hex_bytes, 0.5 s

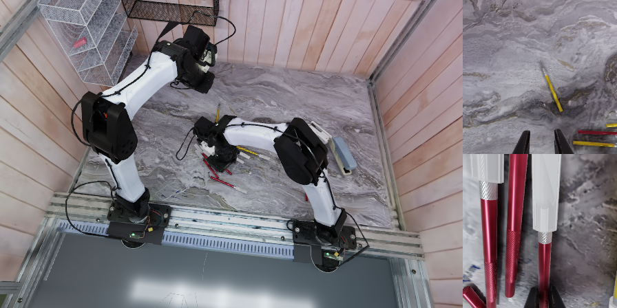R -9 837 396, 0 100 0, 67 0 74, 6. L -76 648 610, 22 88 43, 88 1 -48, 21. Camera 850, 2 88 47, 100 -2 0

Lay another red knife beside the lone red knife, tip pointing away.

8047FC66D7F5814810FFF800800800800800800C52
